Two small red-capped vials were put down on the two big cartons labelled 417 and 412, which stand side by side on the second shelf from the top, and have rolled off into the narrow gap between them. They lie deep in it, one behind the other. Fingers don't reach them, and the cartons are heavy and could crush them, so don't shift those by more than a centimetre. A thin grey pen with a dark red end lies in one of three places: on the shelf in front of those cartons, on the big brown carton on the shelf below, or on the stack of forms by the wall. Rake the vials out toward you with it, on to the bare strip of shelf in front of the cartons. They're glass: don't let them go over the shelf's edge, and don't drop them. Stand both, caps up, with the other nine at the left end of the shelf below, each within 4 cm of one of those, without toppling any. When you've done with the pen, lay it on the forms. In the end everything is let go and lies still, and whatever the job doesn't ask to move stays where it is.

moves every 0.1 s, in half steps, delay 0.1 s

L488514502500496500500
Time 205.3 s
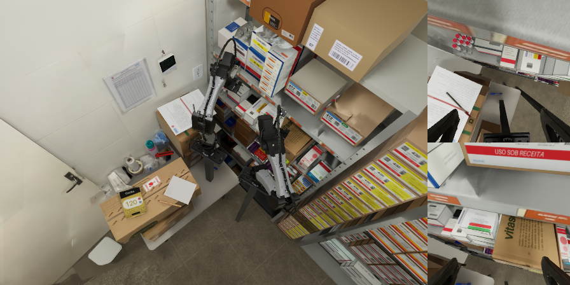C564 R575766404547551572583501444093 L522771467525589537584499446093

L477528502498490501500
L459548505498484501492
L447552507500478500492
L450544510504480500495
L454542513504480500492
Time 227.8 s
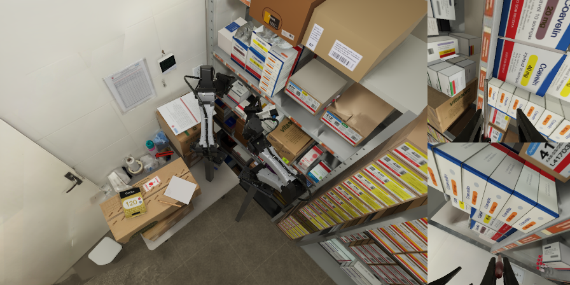C564 R548751427527489596550587496009 L522742450569543558520411542039

R473522474497520514491 L497492514
R496510461494528517491 L498494511
R530500450490534519491 L498496507
R572484447491534516491
R591476446494528513491
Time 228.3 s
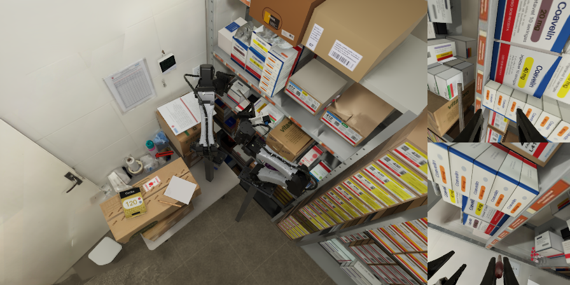C564 R545752422536495593542590489009 L522741452569541559519410540039

R592486450492520507491
R559502471489512498491
R553506477487508494491
R553510477486504492491
R570502469488504496491
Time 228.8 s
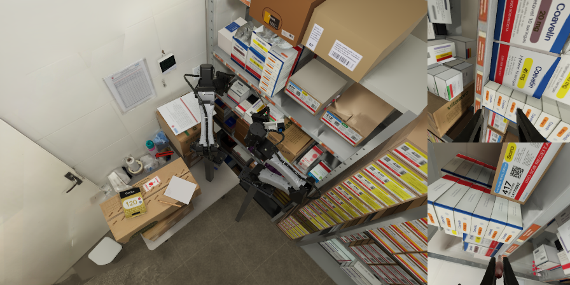C564 R562747413549498587531594485009 L522741452569541560519410540039

R549498477490498497491
R542500482490494497491
R544506485488492496491
R558502478489492498491
R535498485491488499491
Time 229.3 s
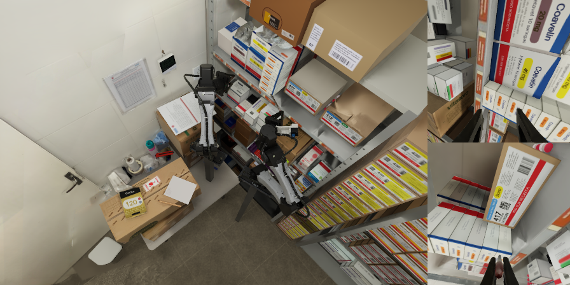C564 R578745405558500582528594480009 L522741452569541560519410540039

R514502497491478499491
R498508511490468502491
R512506504490476502491
R498496507494472502491
R479492523496462501491
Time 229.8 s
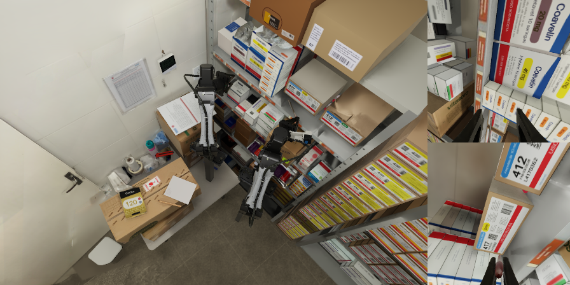C564 R593744397567503574523594475009 L522741452569541560519410540039

R469496531496462500491
R478496528496468500491
R485496523495474498491
R497494514497482497491
R500492511497484497491
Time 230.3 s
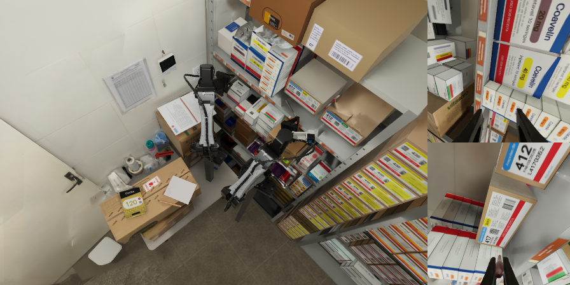C564 R593745398559505581524594476009 L522741452569541560519410540039

R500490511499486496491
R502488510499486496491
R496486512498486494491
R494486511498488494491
R492484512500490494491
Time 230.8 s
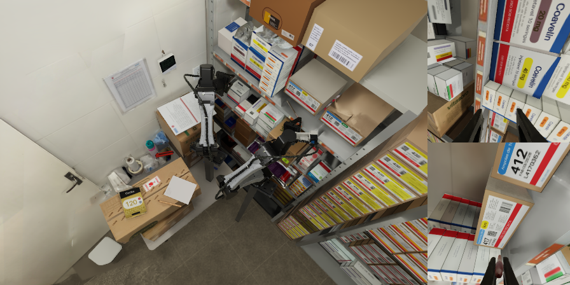C564 R595745398557507582523594476009 L522741452569541560519410540039

R493486509500492494491
R497488508500492494491
R497488508500494494491
R498488505500494494491
R500488504500498494491
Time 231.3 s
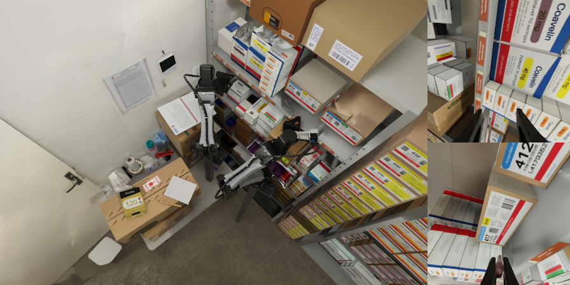C564 R594745399554506584524594477009 L522741452569541560519410540039

R501490502
R502494499
R502498499
R502500499
hold
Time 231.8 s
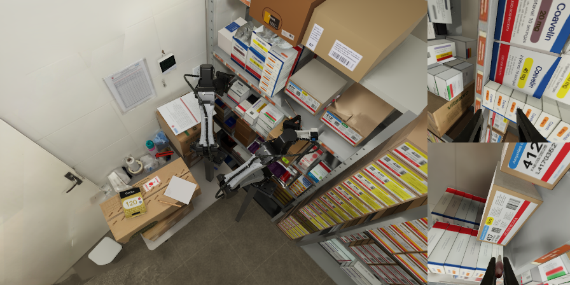C564 R593743399553505584527593477009 L522741452569541560519410540039

hold
hold
R507488497497502499491
R513476495497502497491
R524454491490502491491
R531446490483500485491
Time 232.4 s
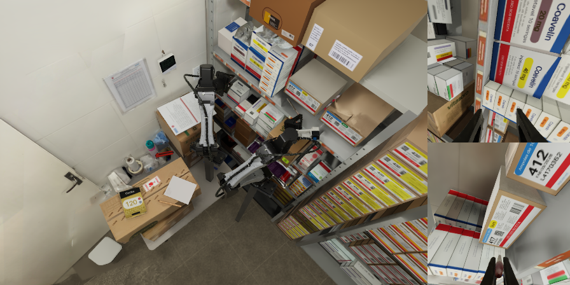C564 R595740399556504583529593476009 L522741452569541560519410540039

R525446493473498480491
R518454495465494477491
R507470495461494476491
R502482493458496475491
R498496494457498476491
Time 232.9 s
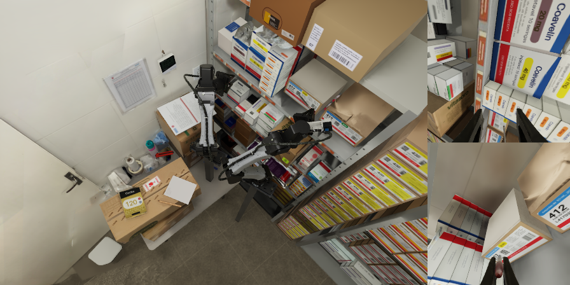C564 R602724396560506580546579459009 L522741452569541560519410540039

R499502492456500474491
R501508491456502474491
R505512492454506475491
R505516492454506475491
R507518491456508474491
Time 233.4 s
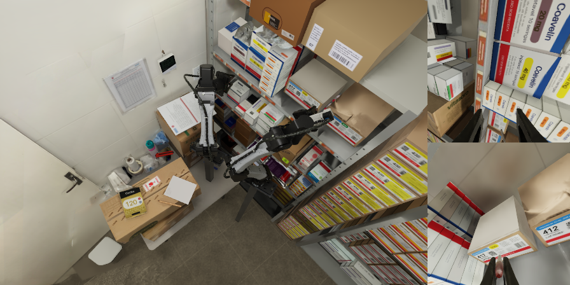C564 R602719396562512578559558444009 L522741452569541560519410540039

R510522488456510474491
R508522488455510472491
R510520488455512472491
R512522487454512470491
R514522486457514472491
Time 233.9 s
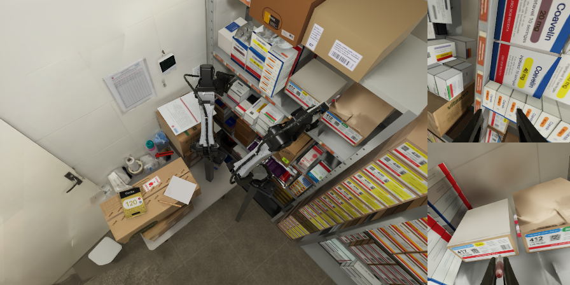C564 R602719396566516573568529432009 L522741452569541560519410540039

R516524485460514473491
R514522486466514479491
R514524486472512483491
R510522488480510493491
R508520488488508496491
